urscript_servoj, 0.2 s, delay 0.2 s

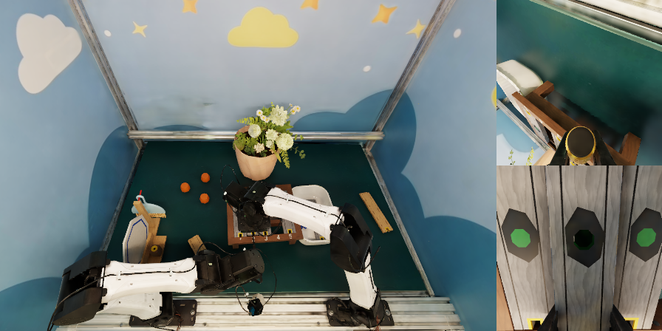R joints 56 118 100 -68 6 51, 247 28 98, 13 0 -99, 8 -100 1, 43. L joints -76 70 39 -23 -13 93, 114 19 101, 38 -50 -78, -14 81 -58, 19. Camera -125 58 890, 64 -1 -77, 0 -100 2
servoj([0.9760, 2.0530, 1.7515, -1.1794, 0.0970, 0.8870]) # right
rq_move(137) # right
servoj([-1.3184, 1.2199, 0.6793, -0.4002, -0.2313, 1.6289]) # left
rq_move(204) # left

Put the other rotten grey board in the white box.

servoj([0.9636, 2.0705, 1.8104, -1.2390, 0.0616, 0.8711]) # right
rq_move(255) # right
rq_move(255) # left
